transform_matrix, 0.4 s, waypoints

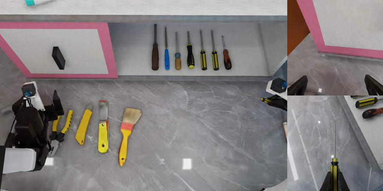R 336 -414 99, 34 54 -77, 91 -38 14, 13. L 361 339 84, 92 22 -34, 20 -98 -7, 96. Camera -1 -9 879, 42 1 -91, 0 -100 -1
right matrix: 0.220 0.915 0.340 0.336 0.754 -0.380 0.536 -0.414 0.619 0.138 -0.773 0.099; gripper: 0.013
left matrix: 0.347 0.203 0.915 0.361 0.001 -0.976 0.216 0.339 0.938 -0.075 -0.339 0.084; gripper: 0.096

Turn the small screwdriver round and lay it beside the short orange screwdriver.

right matrix: 0.457 0.734 0.502 0.352 0.632 -0.665 0.397 -0.395 0.626 0.136 -0.768 0.098; gripper: 0.000
left matrix: 0.347 0.203 0.916 0.361 0.000 -0.976 0.217 0.339 0.938 -0.076 -0.339 0.084
